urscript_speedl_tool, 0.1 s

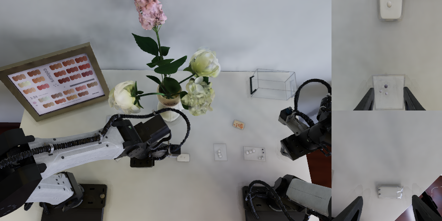R 421 763 172, -1 100 -2, 92 2 40, 70. L -57 765 149, 16 99 1, -1 1 -100, 42. Camera 791, 0 93 37, 100 0 0

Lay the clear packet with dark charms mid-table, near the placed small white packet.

speedl(in_tool([0.000, 0.000, 0.000, -0.01, 0.01, -0.02]), a=5) # right
rq_move(63) # right
speedl(in_tool([-0.003, -0.002, 0.003, 0.00, 0.00, 0.00]), a=5) # left
rq_move(158) # left
